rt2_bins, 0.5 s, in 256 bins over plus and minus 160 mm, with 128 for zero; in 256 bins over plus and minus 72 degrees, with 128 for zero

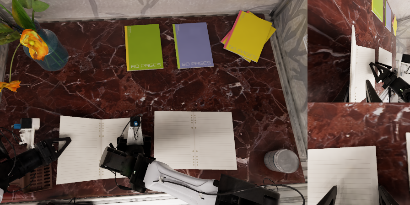R 239 65 19, 59 11 -80, -2 -99 -14, 67. L 230 273 98, 49 -65 -58, 5 -64 76, 24. Camera 154 8 758, 27 -3 -96, -6 -100 2

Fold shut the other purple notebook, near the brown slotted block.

0 127 128 147 125 129 128 11 134 139 113 133 137 122 255
